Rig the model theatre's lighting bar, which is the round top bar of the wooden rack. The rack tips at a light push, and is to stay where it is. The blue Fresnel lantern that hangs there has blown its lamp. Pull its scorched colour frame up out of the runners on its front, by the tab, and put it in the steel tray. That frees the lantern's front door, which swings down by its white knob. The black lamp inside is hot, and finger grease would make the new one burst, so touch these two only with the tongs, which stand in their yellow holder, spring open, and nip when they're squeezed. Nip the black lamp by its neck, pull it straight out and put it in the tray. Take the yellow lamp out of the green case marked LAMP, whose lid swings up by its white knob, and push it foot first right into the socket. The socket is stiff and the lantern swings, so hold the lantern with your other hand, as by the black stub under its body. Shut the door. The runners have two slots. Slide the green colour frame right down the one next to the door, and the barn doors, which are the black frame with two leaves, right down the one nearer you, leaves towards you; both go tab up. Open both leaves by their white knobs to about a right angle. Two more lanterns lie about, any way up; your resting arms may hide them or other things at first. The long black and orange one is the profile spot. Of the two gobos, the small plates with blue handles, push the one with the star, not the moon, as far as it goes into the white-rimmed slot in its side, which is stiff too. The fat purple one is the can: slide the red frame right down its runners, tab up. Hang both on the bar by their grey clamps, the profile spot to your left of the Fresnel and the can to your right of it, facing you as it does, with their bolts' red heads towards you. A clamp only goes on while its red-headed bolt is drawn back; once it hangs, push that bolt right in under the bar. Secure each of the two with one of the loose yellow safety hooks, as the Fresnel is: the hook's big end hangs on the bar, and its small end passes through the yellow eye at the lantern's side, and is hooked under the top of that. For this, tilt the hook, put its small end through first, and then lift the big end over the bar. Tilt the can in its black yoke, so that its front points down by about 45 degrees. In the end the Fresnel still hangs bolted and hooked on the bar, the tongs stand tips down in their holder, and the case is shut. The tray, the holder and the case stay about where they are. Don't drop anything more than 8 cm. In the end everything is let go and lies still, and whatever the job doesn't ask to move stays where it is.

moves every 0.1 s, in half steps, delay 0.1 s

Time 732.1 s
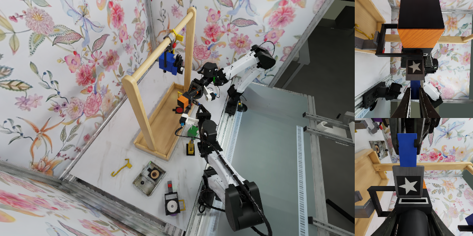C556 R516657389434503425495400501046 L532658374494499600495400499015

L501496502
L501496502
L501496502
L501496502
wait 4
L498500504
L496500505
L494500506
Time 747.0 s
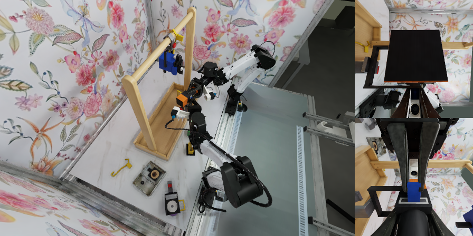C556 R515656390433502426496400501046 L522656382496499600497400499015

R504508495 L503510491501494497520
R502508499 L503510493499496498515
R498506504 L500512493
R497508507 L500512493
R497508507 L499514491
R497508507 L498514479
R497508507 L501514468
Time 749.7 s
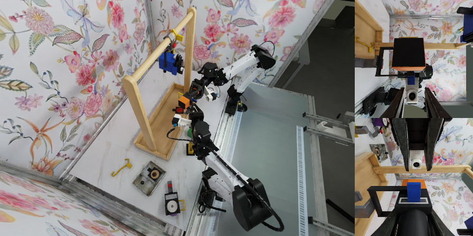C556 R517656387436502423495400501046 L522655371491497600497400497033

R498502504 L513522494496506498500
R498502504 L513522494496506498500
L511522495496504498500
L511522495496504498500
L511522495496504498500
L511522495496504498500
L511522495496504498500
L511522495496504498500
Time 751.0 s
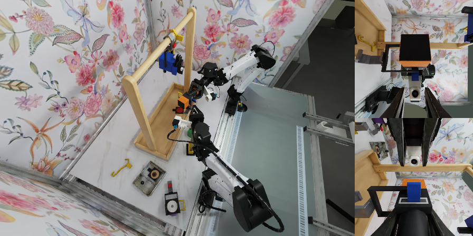C556 R516657388435503424496400500046 L523657370492499600496400499033

L504502499
L504502499
L504508495493508504500
L505516489488512511500
L504526481479520519507
L502530474474526527507
L504532471471530529508
L509530467471534532500
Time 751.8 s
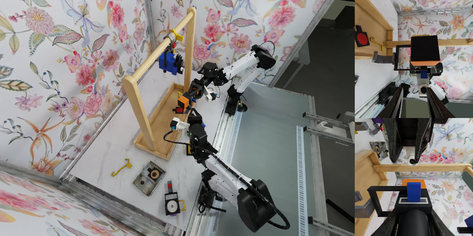C556 R516657388435503424496400500046 L521662367497509600504400509041

R499496496493504493490 L514530464470536530500
R501490490487508484490 L515532461471536529500
R500482486476514475490 L515532461472534526506
R500478478468516466490 L515534461475532524506
R496474479463518462490 L513534462476530521506
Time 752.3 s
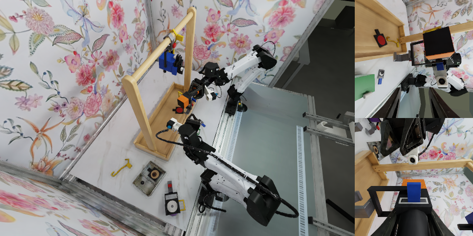C556 R517655386432502427489401507046 L519668359510528595526407525049

R491474482461522459490 L512530461477528520500
R486466486459524460490 L509526460481528518500
R486458486456526462490 L509522460481526518500
R484454487452526465490 L509522460481526515500
R484454487452528465490 L511520459483526514500
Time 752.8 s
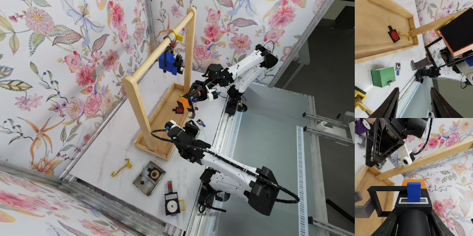C556 R517652382424505435468410530046 L517673352516543589541415533052

R485452488452528467490 L509520456483524514506
R485450488451528470490 L509520456483524514506
R486446490448528472490 L509518453483524514506
R486446490446528473490 L507518452483524514500
R485446488445528475490 L503520447481524515500
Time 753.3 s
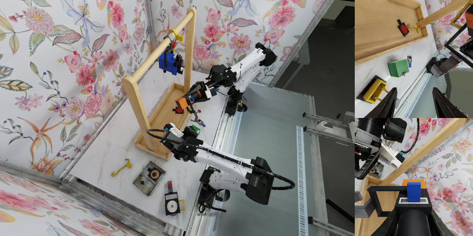C556 R515648378416507446458428556046 L515677344520554582553424537060

R485448488446528476490 L504522445479524516500
R482450488444528477490 L502524438478524517506
R482454488444528477490 L502524434476526518506
R482456488442528478490 L497526427474528519505
R482454488441528480490 L497526423474530519500
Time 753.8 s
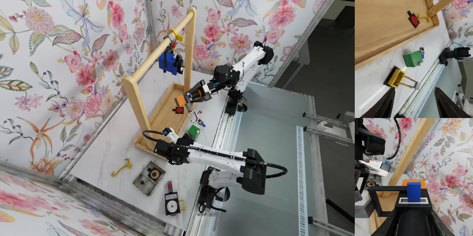C556 R514642375410507458460453579046 L510682333520567572567437540066

R482452488442528481490 L496528414472530519506
R482452488441526484490 L496528411472532519505
R486460493455520489490 L504518435477526513500
R487464492456520491490 L503518433479526512505
R488464489456520491490 L500518428477526513505
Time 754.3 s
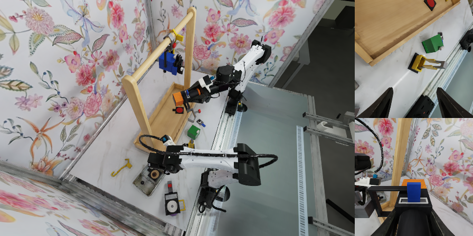C556 R512638372405507468468477592046 L506687320517579559579453539073

R490464485458516494490 L497516430479522509500
R490462485458516494490 L496516426478524510500
R489462488456518496490 L496516421478526510500
R488462486456518496490 L494516422478524510500
R490464485456516496490 L493518421478526510507
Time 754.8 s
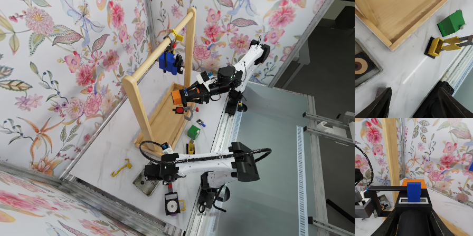C556 R511634370403506478478500598046 L500692304511589545589471536076

R488466486456516496490 L492518419478528510507
R490466485457516497490 L488518417479526512500
R489466483456518498490 L482518416478526514500
R490468485456518498490 L481518414478526514500
R490470485457516497490 L480516420480526513500
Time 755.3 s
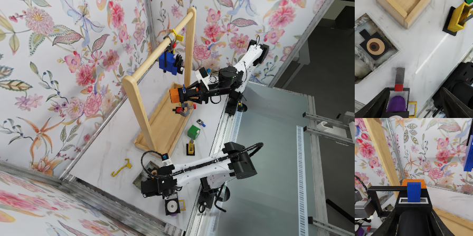C556 R509630368401505487488522597046 L496696288505595531595486528082

R490468485453518498490 L481516421481524511506
R488466482448520498490 L479516422482524512506
R487466480444522499490 L483516435485522510505
R487468480442524500490 L487518448487518506500
R486470483442524500490 L494522473494514502500
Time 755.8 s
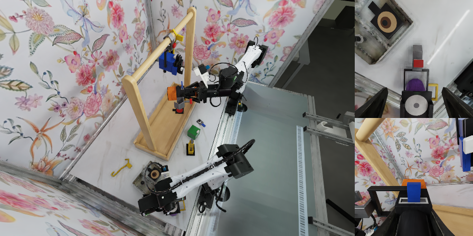C556 R507624365400503498500548588046 L490700273497598519598499518090

R486472483442524503490 L503530491498510497500
R486474483442524503490 L510526501503506493500
R486476483443524504490 L516518506503502491500
R487478480444524506490 L516510506503500491500
R488480482447524507490 L520508508505500489500
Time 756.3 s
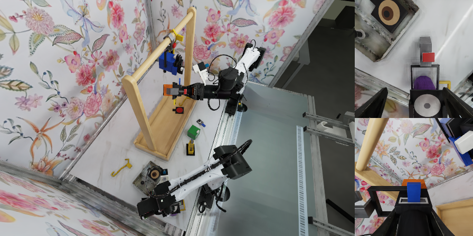C556 R503617362401502512509575566046 L488702271494599516599504514090

R485482481447524507490 L523508509507500488500
R485482481448522508490 L524506511506500487500
R485484481449522510490 L524506511506500487500
R487488480452522511490 L524506511506500487500
R486490478452522511490 L524506511506500487500
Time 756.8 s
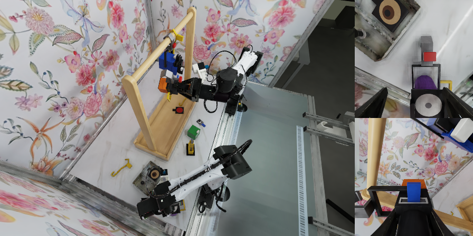C556 R499610359403500526509593535046 L487702271494599515599504514090

R486492478455522511490 L524506511507500488500
R487498480461518509490 L521506510507500488500
R489502481465518509490 L517504508504500492500
R488508482476514507490 L514504507504498492500
R487512484483510504490 L514502507504498492500
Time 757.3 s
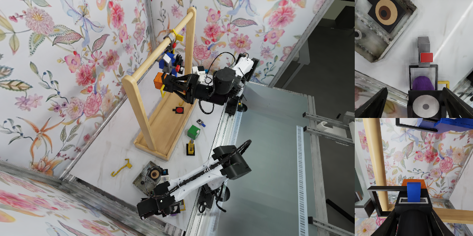C556 R496604357407500538501600505046 L489703271496599516599501514090

R490520485493506500490 L514502507503498493500
R486522490 L513502506503500493500
R483522492 L512502507503500493500
R480522492506500494490 L513502506503498493500
R477520491506500494490 L512502507503498493500
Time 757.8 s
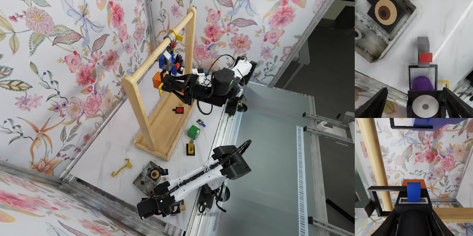C556 R495604356408500540499600499046 L489703271497599516599501514090

R481522489507500493490 L513502506503498493500
R486524486508498494490 L512502507504500495500
R489526483510496493490 L513502506504498495500
R489526481510496493490 L512502507504500495500
R492522484510496493490 L512502507504500495500
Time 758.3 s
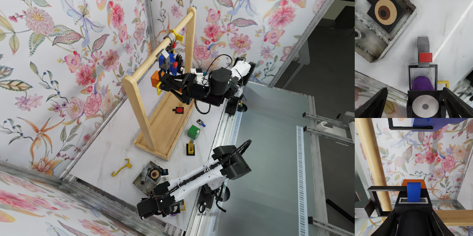C556 R494604357409500541499600498046 L489703271497599516599501514090

R492520484508496494490 L512502507504498495500
R492522484508496494490 L512502507504498495500
R492520484508496494490 L512502507504500495500
R492520484508498494490 L512502507504500495500
R493520486508498494490 L512502507504498495500
R493520486508498494490 L512502507504498495500
R492520484508496494490 L512502507504500495500
R492520484508496494490 L512502507504498495500
R492520484508496494490 L512502507504500495500
R492520484508496494490 L512502507504500495500
R492520484508496494490 L512502507504498495500
R493520486508498494490 L512502507504498495500
R493520486508498494490 L512502507504500495500
R494518487507498496490 L512502507504498495500
R496514491507498496490 L512502507504498495500
R497512492505498497490 L512502507504500495500
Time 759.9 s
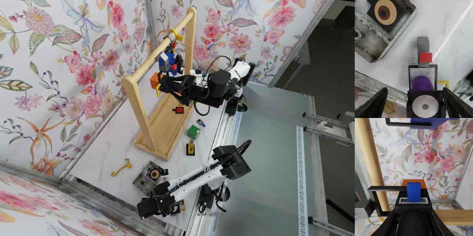C556 R493606356409500541500600499046 L489703271497599516599501514090

R497510492505498497490 L512502507504500495500
R498510494 L512502507504500495500
R498508494 L512502507504498495500
R498508494 L512502507504498495500
R499506496 L512502507504500495500
R499506496 L509502506504500495500
R499506496 L509502506
R493506497 L509502506
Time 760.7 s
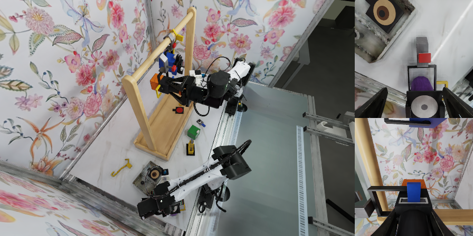C556 R493606356408500540500600500046 L489703271498599516599500514090

R488508501 L508502504
R484510501 L508502504
R481510503 L508502504
R484510498 L508500504
R489510495 L508500504
R494508494 L508500504
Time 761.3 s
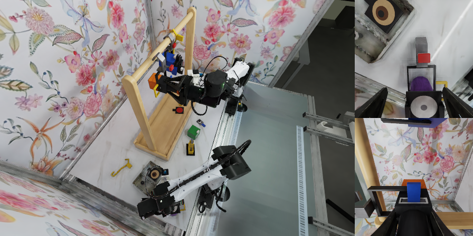C556 R491607357409501540501600501046 L490703272498599517599499514090

R497504495 L505500504
R498504497 L505500504
R498502497 L505500504
R498502497 L505500504
R498502497 L504500502
R498502497 L504500502
R498502497 L504500502
R498502497
hold
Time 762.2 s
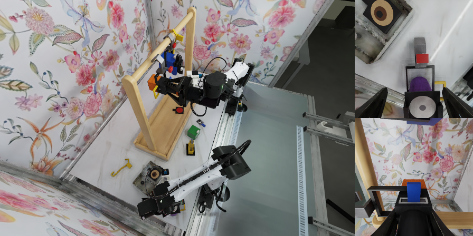C556 R490608356408501540501600501046 L490703272499599517599499514090

hold
R502494503
R502496503
hold
hold
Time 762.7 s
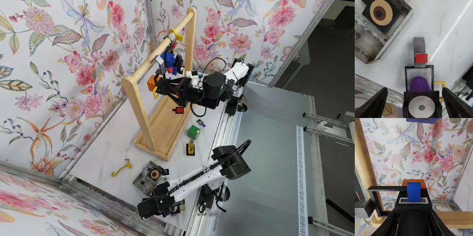C556 R490608356408501540502600502046 L490703272499598517599498514090

hold
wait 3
R501496502
R501492502
R501492502
R501494502
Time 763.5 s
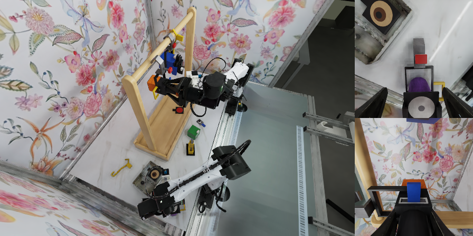C556 R490607356408501540502600502046 L490703272499598518599498514090

hold
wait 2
R489500502
R483500507
R477500508
R474504508
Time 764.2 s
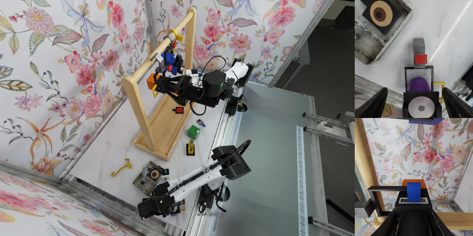C556 R489606358408501540501600501046 L490703272499598518599498514090

R473506506
R475506502
R475506502
R475504502
R476504504
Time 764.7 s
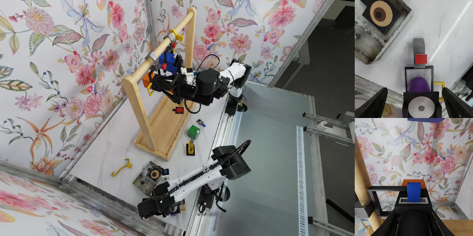C556 R485607360409501541501600501046 L490703272499598518599498514090

R476504504
R482510502
R489514498
R494518494
R496522493
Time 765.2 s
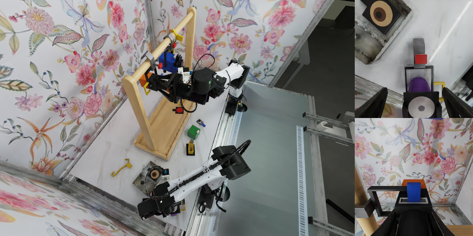C556 R481608361409501541502600502046 L490703272499598518599498514090

R499516498
R501512504
R502514506
R502520506
R500524507
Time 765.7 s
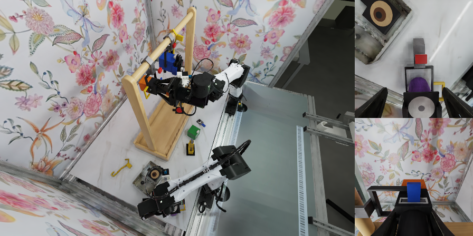C556 R481611359408500539500600500046 L490703272499598518599498514090

R500528507502504496490
R502528506504506495490
R503528508504506495490
R503528508504506495490
R503528508506508494490
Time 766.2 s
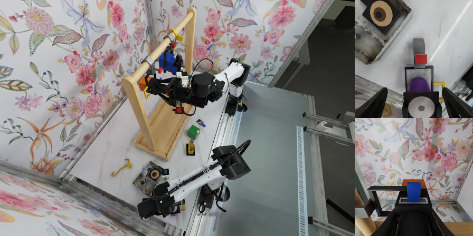C556 R480611359407499537499600500046 L490703272499598518599498514090

R504528507504508492490
R504528507504508492490
R504528507504508492490
R504528507504508492490
R504524507504508492514
R503520508504508492511
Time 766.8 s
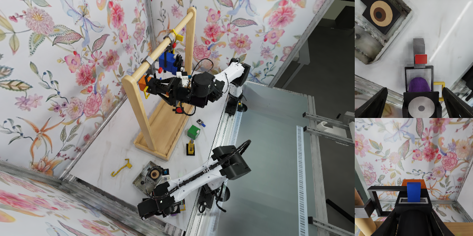C556 R481611360407499537499600499047 L490703272499598518599498514090

R504514507504508492531
R502506503504506495523
R519510492504504495513
R536520478506504494500
R550526474506504494500
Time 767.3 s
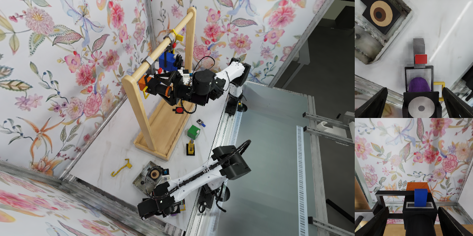C556 R482609361408499540499600499079 L490703272499598518599498514090

R564522469506502494500
R571506477
R573492487498506501500
R570488494498506501500
R566494494502506499500
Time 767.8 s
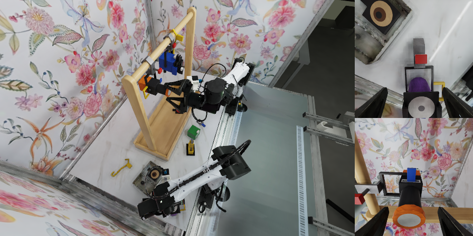C556 R492612353407500538501600502079 L490703272499598518599498514090

R554496502509506496496
R543498510514504493500
R536492522527502489492
R536484529534498487494
R537480530545496484492
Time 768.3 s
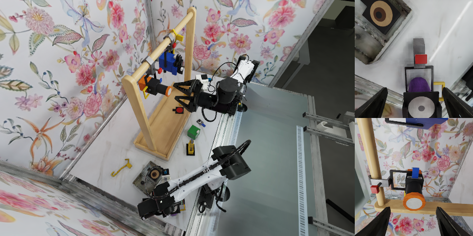C556 R501610354407500538504599511070 L490703272499598518599498514090

R535474527549494484495
R531476521554492483488
R524480515557490484490
R519482507559490484490
R517482503559488484494
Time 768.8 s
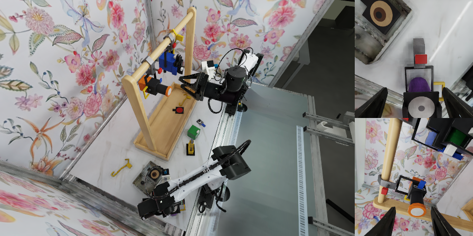C556 R506605360407498536511593536055 L490703272499598518599498514090

R512480499560490486487
R511480498560490486490
R505480497560490489490
R501482494560490489495
R497482492561490491491
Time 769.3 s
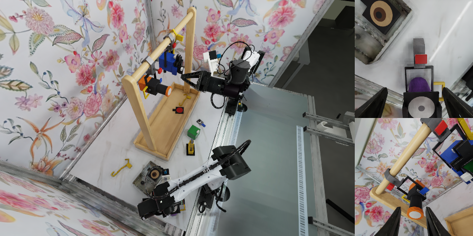C556 R507600361405494530516572567037 L490703272499598518599498514090

R493480490562492492494
R489480488560492493488
R483478489562494495491
R478478486562496495490
R475476481561496498494
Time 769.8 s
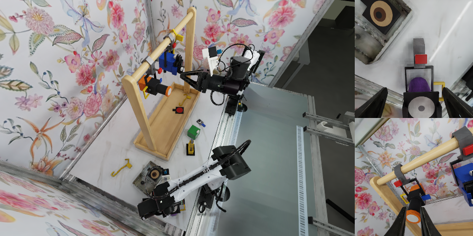C556 R506595361403489523517543589021 L490703272499598518599498514090

R471476474559496499489
R465486466559498499492
R462494461555498497495
R464498461549498498500
R474502469535498498500
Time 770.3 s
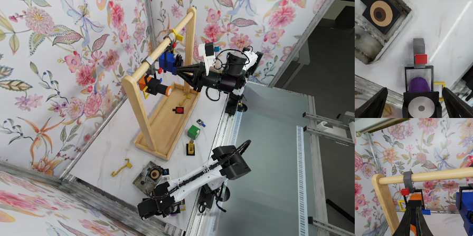C556 R501589359403483520517517597009 L490703272499598518599498514090

R476504475526498499500
R477504479521498498500
R475504481516496499500
R473508482513496498500
R473512482511496498500
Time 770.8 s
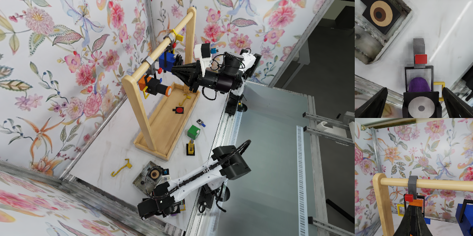C556 R498586358404480518518504598008 L490703272499598518599498514090

R471516481509496496500
R472520480509496496500
R477522479508496494500
R483524478507496496500
R486522478507496496500
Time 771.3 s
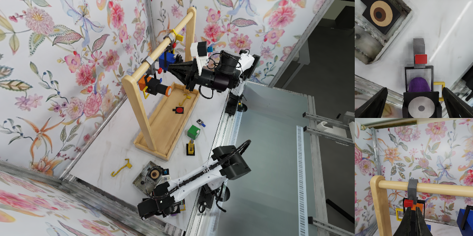C556 R495586358404479518518502598008 L490703272499598518599498514090

R487522480505496497500
R487522480505496497500
R487522480505496497500
R488522482505496497500
R488522482505496497500
R489522483505496497500
R490520485505498497500
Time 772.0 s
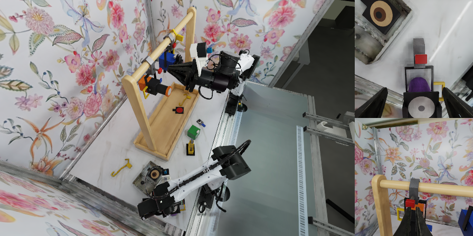C556 R495586357404479517517502599008 L490703272499598518599498514090

R490520485
R489520488
R489520488
R491518487
R491518487
R491518487
R492518488
R492518488
R493516490
R493514490
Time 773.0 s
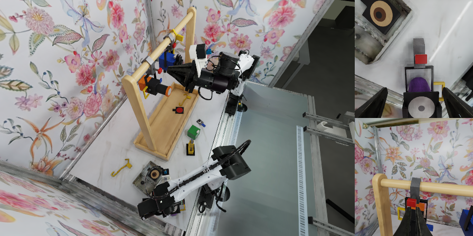C556 R495587357404480517517501599008 L490703272499598518599498514090

R493514490
R493514490
R493514490
R494514492
R494512492
R497510495
R497508495
R489506495
R482506498
R476504497
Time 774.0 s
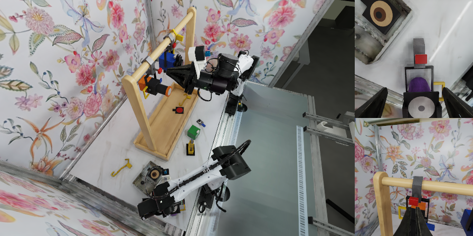C556 R493588356403480516517499599008 L490703272499598518599498514090

R477498501
R479494502
R482494505
R484496506
R484498506
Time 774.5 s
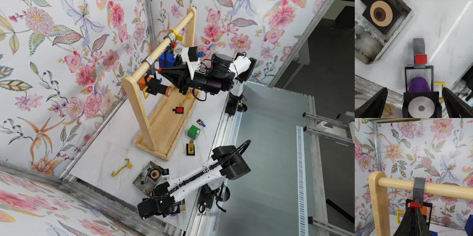C556 R489588356403480516517497598008 L490703272499598518599498514090

R483500507
R481500508
R481500508
R481500508
R483498507
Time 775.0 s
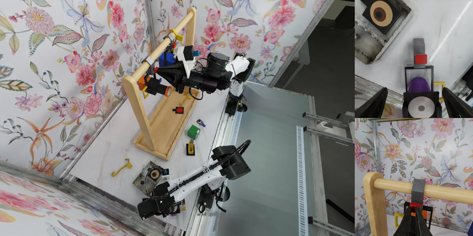C556 R486588358403481516517497599008 L490703272499598518599498514090

R483498507
R486500504
R492500506
R494500506
R494498506
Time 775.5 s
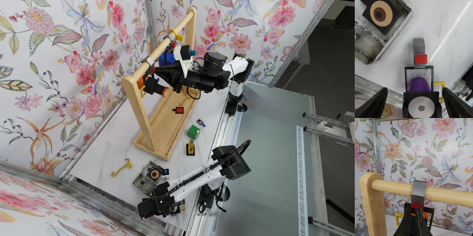C556 R484588358403481515516497599008 L490703272499598518599498514090

R506498501
R517500496
R517500496
R522500497
R529492500494504502500
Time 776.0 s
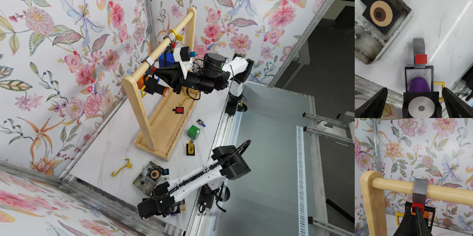C556 R484590357403482515516496599008 L490703272499598518599498514090

R533488502492504503500
R533482507491504504500
R533482509491504504500
R533478514492504506500
R538474513492504506500
